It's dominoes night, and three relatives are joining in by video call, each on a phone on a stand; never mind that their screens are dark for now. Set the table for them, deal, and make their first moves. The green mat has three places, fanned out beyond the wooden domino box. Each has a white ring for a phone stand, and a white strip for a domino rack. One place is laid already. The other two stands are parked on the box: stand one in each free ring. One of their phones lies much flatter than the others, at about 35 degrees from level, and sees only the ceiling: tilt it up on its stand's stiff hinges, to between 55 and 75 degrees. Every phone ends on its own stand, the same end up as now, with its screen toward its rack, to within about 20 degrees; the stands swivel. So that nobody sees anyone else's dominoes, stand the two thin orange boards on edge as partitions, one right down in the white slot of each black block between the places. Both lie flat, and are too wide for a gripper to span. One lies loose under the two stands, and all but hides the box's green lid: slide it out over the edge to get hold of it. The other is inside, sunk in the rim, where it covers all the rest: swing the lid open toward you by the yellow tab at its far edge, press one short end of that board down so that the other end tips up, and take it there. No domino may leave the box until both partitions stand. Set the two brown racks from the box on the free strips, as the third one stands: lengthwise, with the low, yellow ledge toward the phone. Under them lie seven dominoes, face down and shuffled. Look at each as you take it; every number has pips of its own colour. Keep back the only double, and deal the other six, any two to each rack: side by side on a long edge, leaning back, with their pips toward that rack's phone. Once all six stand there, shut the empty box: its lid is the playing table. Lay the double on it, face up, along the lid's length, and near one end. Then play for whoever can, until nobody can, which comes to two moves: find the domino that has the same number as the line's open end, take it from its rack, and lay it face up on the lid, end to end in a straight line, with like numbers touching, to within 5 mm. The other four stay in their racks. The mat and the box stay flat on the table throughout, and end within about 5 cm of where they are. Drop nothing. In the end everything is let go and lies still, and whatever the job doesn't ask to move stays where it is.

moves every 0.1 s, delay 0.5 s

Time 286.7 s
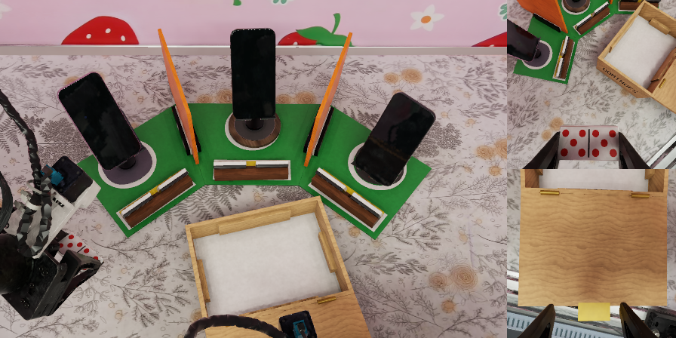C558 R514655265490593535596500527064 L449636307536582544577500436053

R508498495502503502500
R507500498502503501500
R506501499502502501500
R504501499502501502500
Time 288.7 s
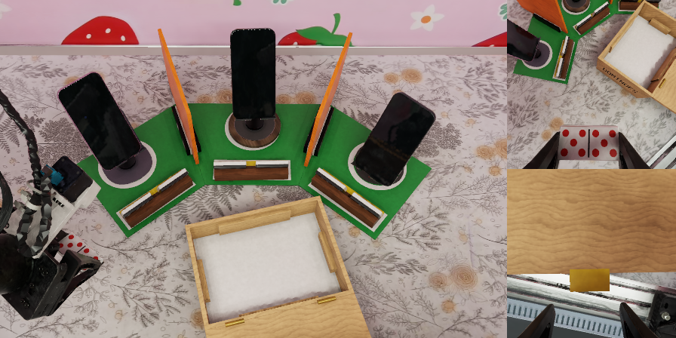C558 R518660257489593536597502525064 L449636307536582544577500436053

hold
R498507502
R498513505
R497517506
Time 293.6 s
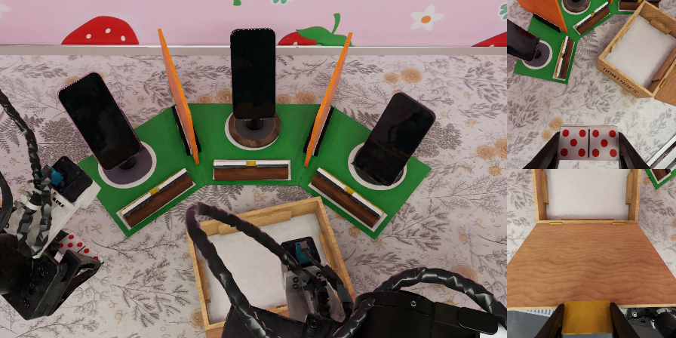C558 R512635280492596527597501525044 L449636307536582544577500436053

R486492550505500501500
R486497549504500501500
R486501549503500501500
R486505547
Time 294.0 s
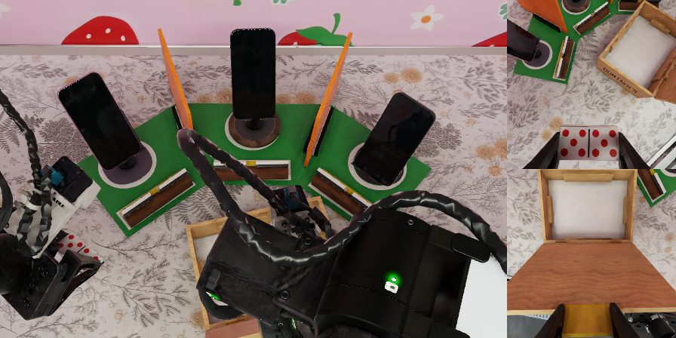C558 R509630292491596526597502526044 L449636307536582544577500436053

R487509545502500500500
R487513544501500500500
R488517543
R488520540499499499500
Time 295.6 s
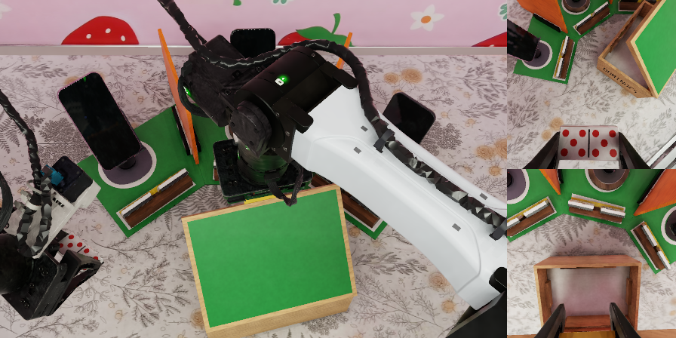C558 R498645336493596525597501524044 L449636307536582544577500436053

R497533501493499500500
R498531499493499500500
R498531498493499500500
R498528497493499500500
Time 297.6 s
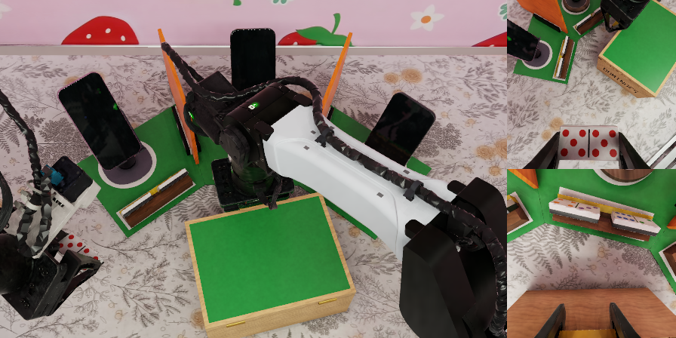C558 R496670344494598519597501525044 L449636307536582544577500436053

R500504496496500500519
R499504499496500500519
R498491504500500501511
R497478507503500503500
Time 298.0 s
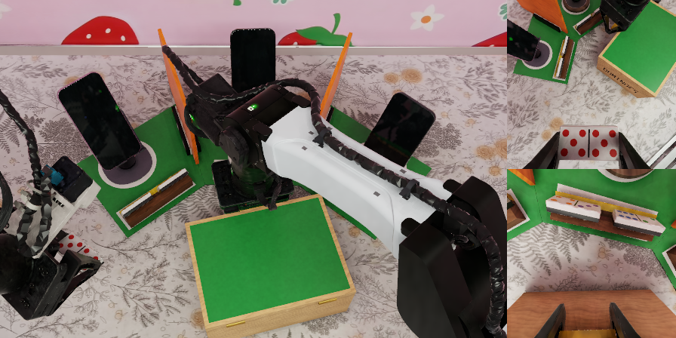C558 R496672344494598518597501525044 L449636307536582544577500436053

R496463510506500505500
R494452514509500507500
R498445515511499507500
R504441513512497507500
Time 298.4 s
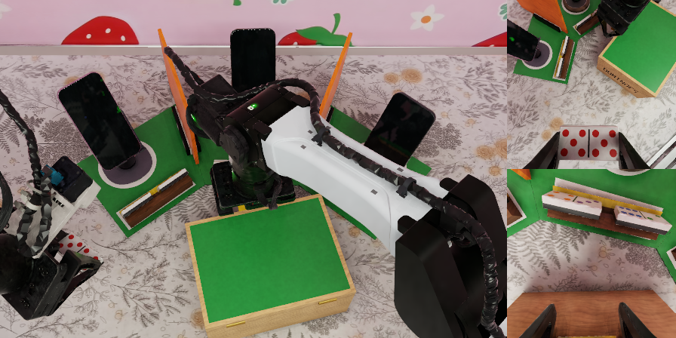C558 R497673344494599515597502524062 L449636307536582544577500436053

R516442503513495506500
R525441495515492507500
R525447493515492507500
R523452495517491508500 L508502502500497500490
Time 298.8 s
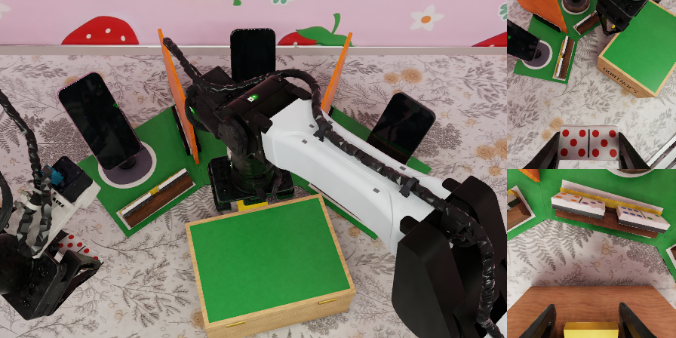C558 R495668344491599515597505525062 L449636307536582544577500436053

R521458498518490509500 L516504504500494499490
R524464494518490508500 L522506507501492499490
R524462494519490509500 L527509511502486498490
R523460495520489510500 L532510516502481498490
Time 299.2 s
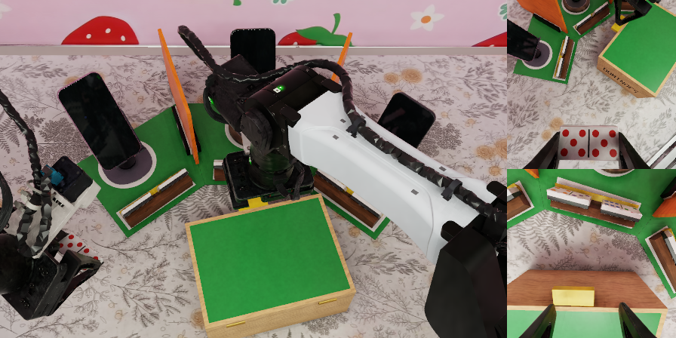C558 R506659338490598516595505530062 L449636307536582544577500436053

R523460495520489509500 L535511519503478498490
R524462494519489509500 L535510523504475497490
R525464492519489508500 L534509523505473497490
R525466491518489508500 L533507523505473497490
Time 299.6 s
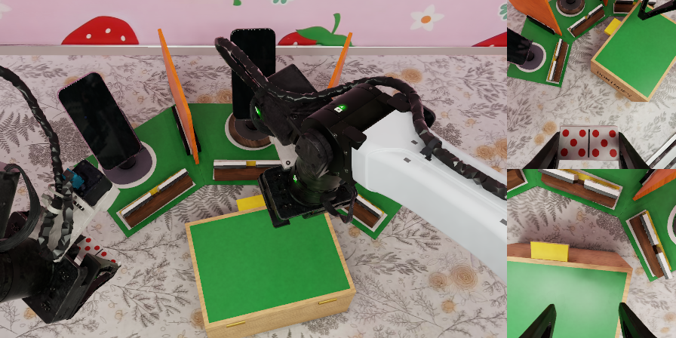C558 R515656331486597520593505537062 L456638307536582544578500437053

R526466490518488507500 L532505523506473496490
R526467489518488507500 L533499525508473495490
R526468488517488506500 L534495525509474494490
R527469486516489506500 L535496524509474495490
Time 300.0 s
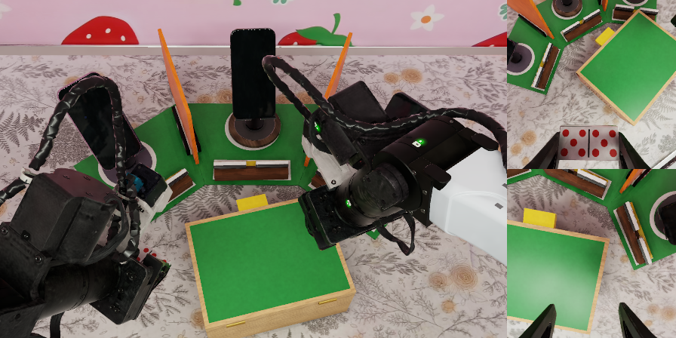C558 R528651323479594527589507546062 L472644309528583548586500450053

R527470485516489505500 L534498522508474495490
R528474482514489504500 L532500520508475496490
R524476483513489503500 L532501519508475496490
R521478485512489503500 L533502518507475497490
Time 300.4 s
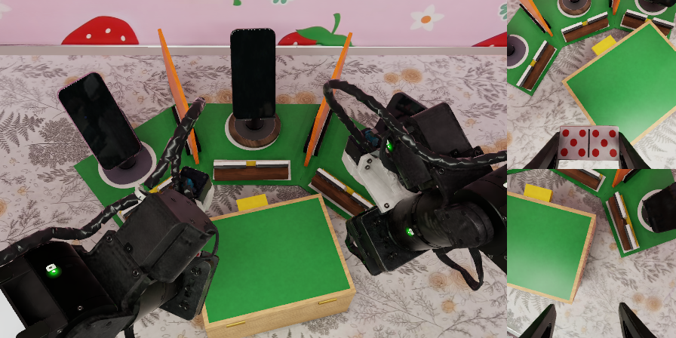C558 R537647317473591532585507553062 L482648312520582554594501465053

R515481488511490502500 L528503516506477498490
R508484493510491501500 L525507514505477499490
R501486498509493501500 L519508511505479501490
R498488502508495501500 L517508510505481502490
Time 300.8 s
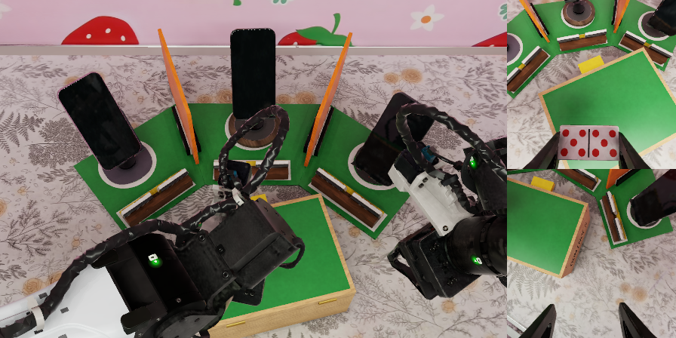C558 R549641311466586538581506559062 L498650317510579561599498486053

R498488503508497501500 L511508507504484503490
R499488504508498501500 L503506506504487504490
R499488505508498501500 L499507505503489504490
R499488505507499501500 L498508504503491505490
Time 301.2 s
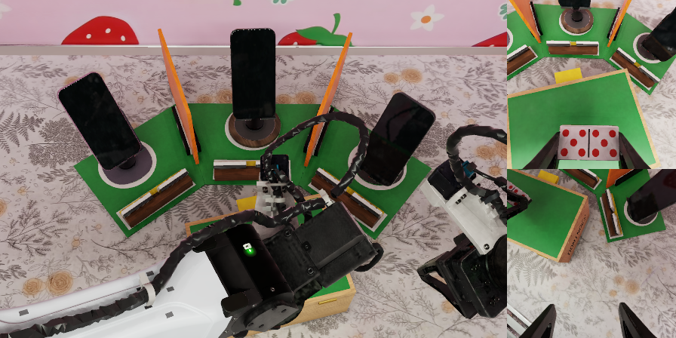C558 R552640308463585537577505563062 L509651321503577564600493503053

R499491505506500501500 L499509504503492505490
R500493505504500501500 L497507502503494506490
R500495504503500500500 L495505502503496506490
R500498503 L493502502503497505490
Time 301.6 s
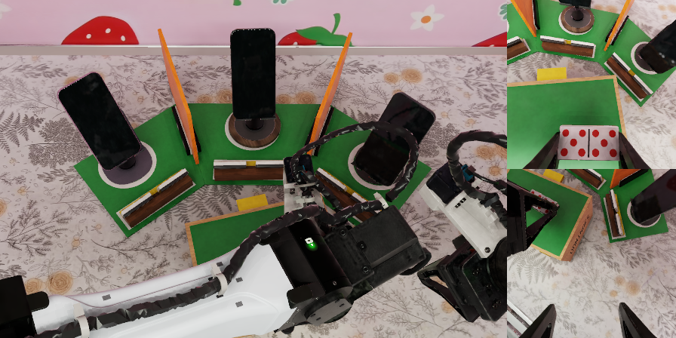C558 R552639307462584538575504565062 L515654323497576565599491515053

R500498502 L494501503503497505490
L494501503503498505490
L494501503503498505490
L495502502502498505490
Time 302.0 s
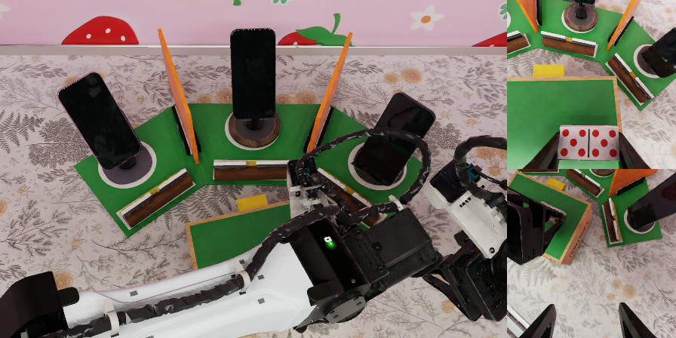C558 R552637308462583541575502566062 L516656323494576565598492518053

L496502501502499504490
L498501500
hold
hold
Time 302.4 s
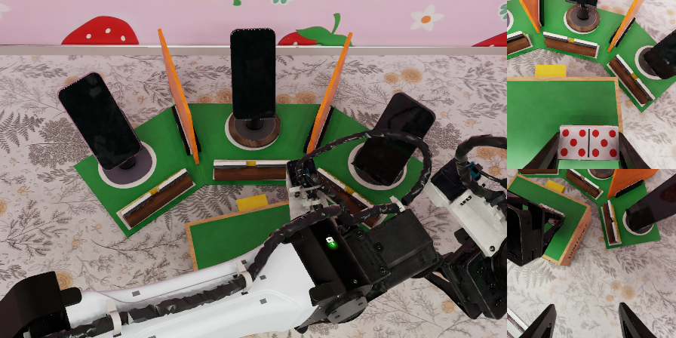C558 R552637308461582542575502566062 L516655323493575566598492520053

hold
L501501498
L501501498
hold
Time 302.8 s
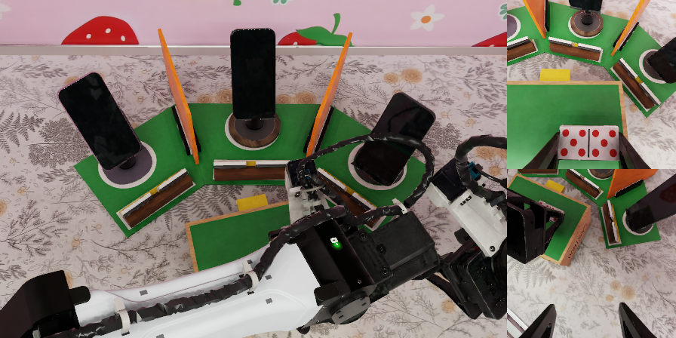C558 R552637308461582542575502566062 L515656324490573567598495521053

L500501499
L498501501
L497501502
L497501501
L498501500
L498501500
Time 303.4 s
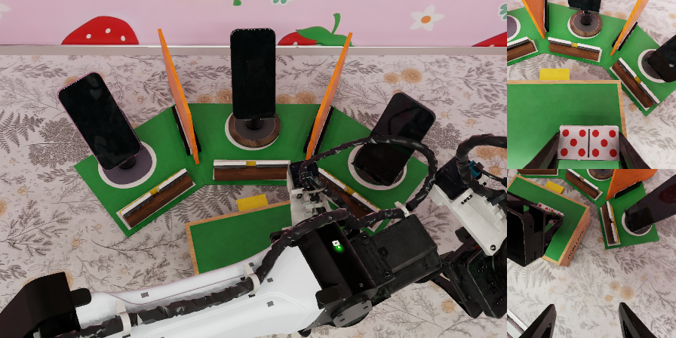C558 R552637309462582542575501566062 L515656323490573567598495520053

hold
hold
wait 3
R512501500 L503505501499499500490
R521501500 L504509501499498501490
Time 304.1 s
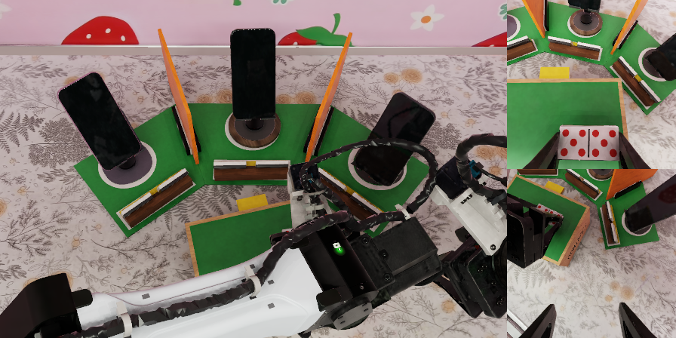C558 R552637309462582542575501566062 L515656323490573567598496520053

R521501499 L505511501499497501490
R515500496500496501500 L507512502499497501490
R511499495500494502500 L507509502
R509499495500494502500 L506506503500498500490
R507498495500495502500 L506504502
R504498495500495502500 L506504503500498500490
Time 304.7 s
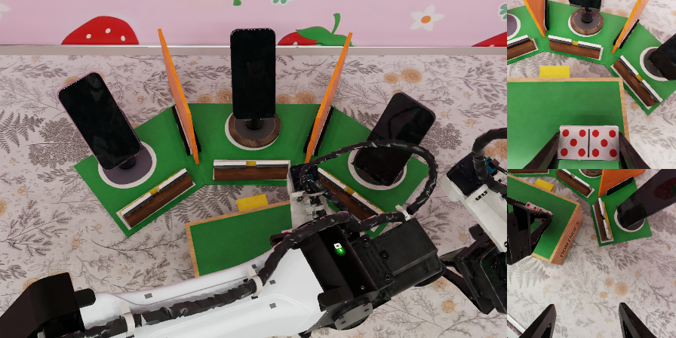C558 R559637310465583544579500562062 L515658323488574566598497521053

R502497496500495502500 L505503502
R499498497500496502500 L504505502500499501490
R496498497500496503500 L503507501
R495498497500497503500 L503509502499499502490
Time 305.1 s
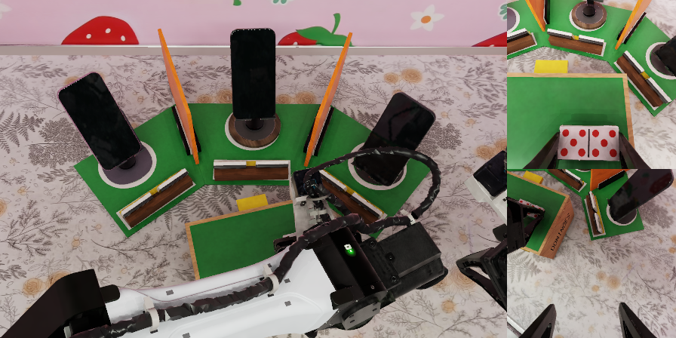C558 R564638309465583544578500563062 L516661323486574565597498523053

R495498497499497503500 L503508502
R495498497499497502500 L503506502
R496498497 L503502501
R498499498 L503501501
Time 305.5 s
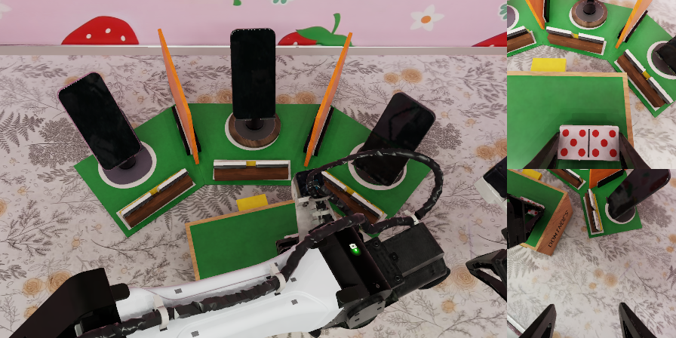C558 R565637309464583543577500564062 L516662323485575565597499523053

R498499499 L503501501
L503501501
hold
hold
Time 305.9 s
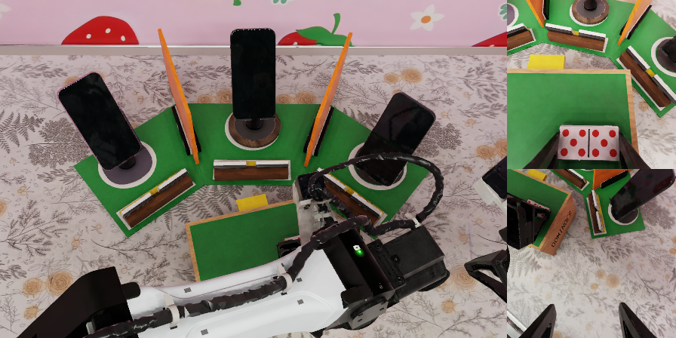C558 R564637309462582542576501565062 L516664323484575564597501523053

hold
hold
L500500500500500500516
L500500500500500500516
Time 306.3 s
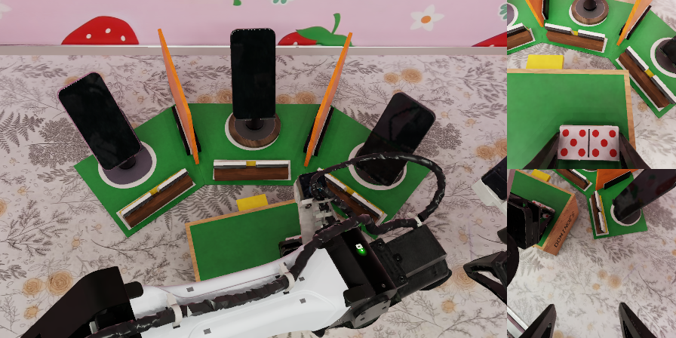C558 R564637308461582542575502566062 L517664324484575564597501524053

L500500500500500500511
hold
L500489500502500497500
L500478500503500495500
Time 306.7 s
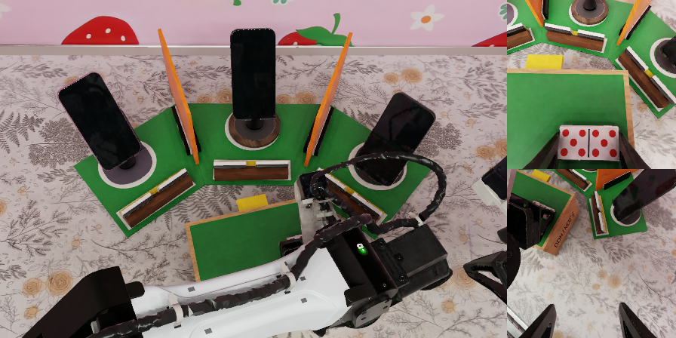C558 R564637308461582542575502566062 L517664324483575564597501524062

L500467501504500493500
L500457502505500491500
L491452509504498491500
L482452516503496493500
L472462522501495495500
L463473527499493498500
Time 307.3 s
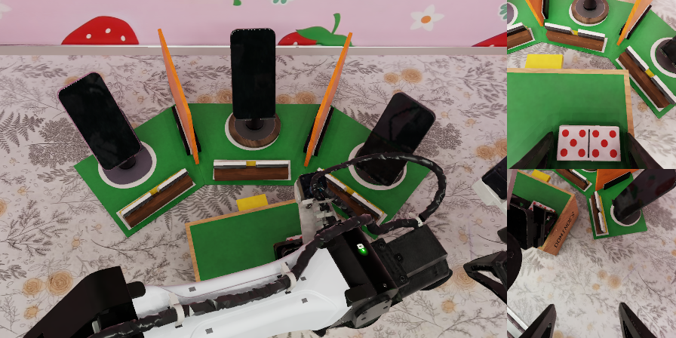C558 R564637308461582542575502566062 L517664324484575564597501524068

L459480527497494499500
L471485516497497499500
L472490512497497499500
L469494512497496499500
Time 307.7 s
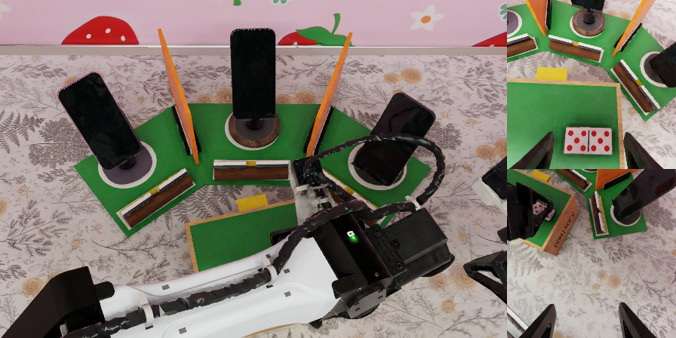C558 R564637308461582542575502566062 L513654329485574566595494529068

L463497515496495499500
L469495513497496498500
L469496514498495497500
L471499513498495496500
